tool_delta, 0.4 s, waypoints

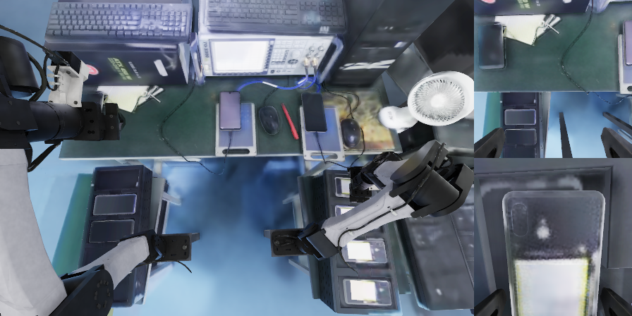R 496 852 148, 26 97 -3, -9 0 -100, 91. L -286 412 212, -3 88 47, 100 2 1, 92. Camera 997, 2 95 30, 100 -2 0

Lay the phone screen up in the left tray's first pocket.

R497503501499499499501 L500500500
